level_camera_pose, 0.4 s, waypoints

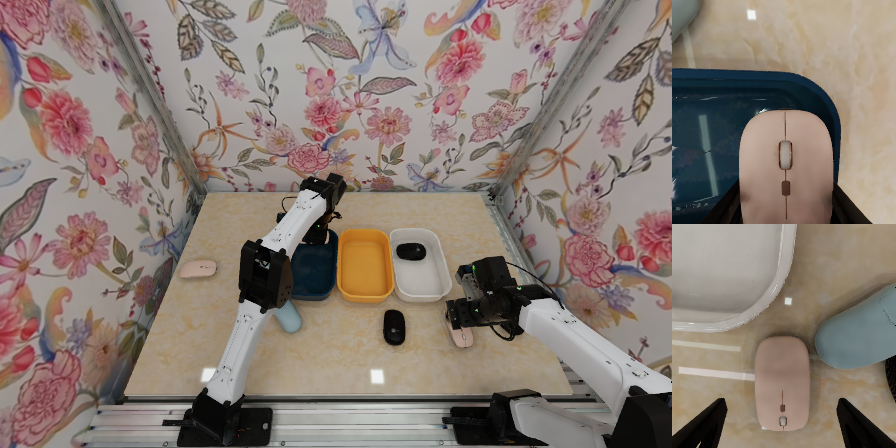R 339 724 289, -3 96 27, 99 0 11, 80. L -74 706 539, -24 95 22, 6 -21 98, 55. Camera 793, 0 77 64, 100 0 0
R585681322497596527599500511080 L482677385476595522506479598055

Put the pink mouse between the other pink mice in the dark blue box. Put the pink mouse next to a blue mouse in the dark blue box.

R585693321498597524599499513081 L483692384476596517507484598014
